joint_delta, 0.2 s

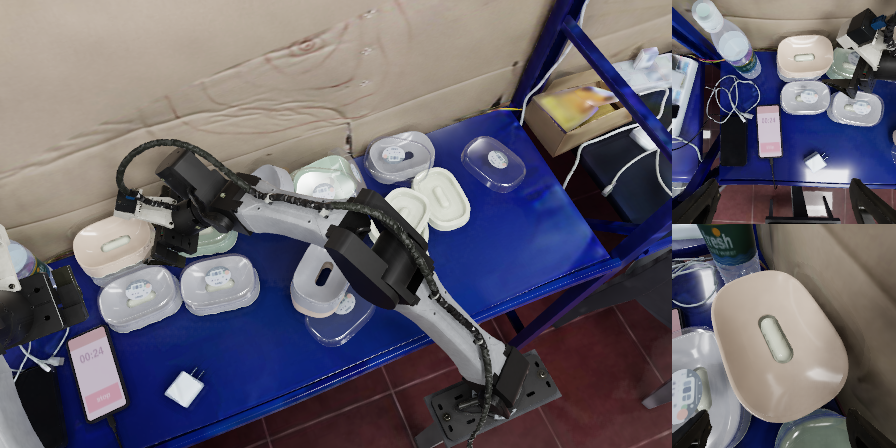R joints 37 139 112 -18 -24 -21, 457 186 85, 27 72 -64, 93 -36 -2, 92. L joints 14 78 98 -83 5 11, 281 300 313, 46 1 -89, 1 -100 -1, 93. Camera -41 45 922, 42 -17 -89, -38 -93 0

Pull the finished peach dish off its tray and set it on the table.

R505517522516512510501
